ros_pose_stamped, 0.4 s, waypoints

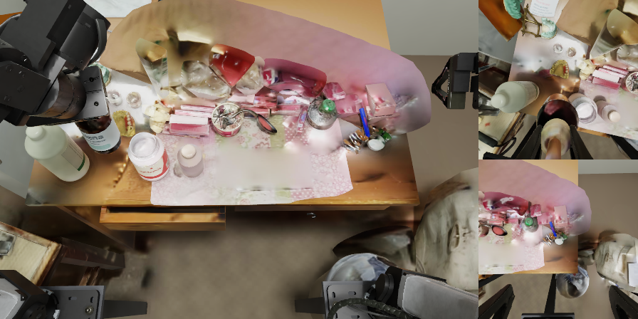R 270 -360 324, 48 -2 -87, -2 -100 1, 93. L 290 193 256, 46 13 -88, 20 -98 -4, 28. Camera 1 -25 720, 38 -3 -92, -2 -100 3
right_pose: {position: {x: 0.2696, y: -0.3600, z: 0.3238}, orientation: {x: 0.968, y: -0.007, z: 0.250, w: 0.009}}
right_gripper: {position: 0.0932}
left_pose: {position: {x: 0.2901, y: 0.1929, z: 0.2559}, orientation: {x: -0.965, y: -0.091, z: -0.241, w: 0.043}}
left_gripper: {position: 0.0279}

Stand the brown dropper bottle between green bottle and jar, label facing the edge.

right_pose: {position: {x: 0.2695, y: -0.3600, z: 0.3239}, orientation: {x: 0.968, y: -0.007, z: 0.251, w: 0.009}}
left_pose: {position: {x: 0.3054, y: 0.2131, z: 0.2221}, orientation: {x: -0.928, y: -0.220, z: -0.297, w: 0.044}}
left_gripper: {position: 0.0000}
